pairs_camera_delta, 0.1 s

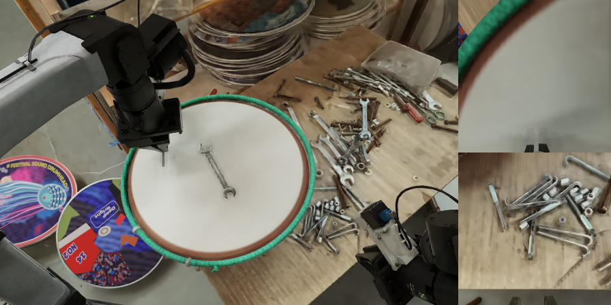R 233 177 549, -34 2 94, 81 -50 31, 18. L -120 -12 590, 10 49 87, 99 -16 -2, 5. Camera 655, -8 -54 -84

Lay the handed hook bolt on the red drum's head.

R: position x=+1 y=+4 z=+5 rotation rx=-1.4 ry=+1.1 rz=+0.0 grip=+1 | L: position x=-1 y=+2 z=+10 rotation rx=-1.5 ry=-1.1 rz=+2.5 grip=-5
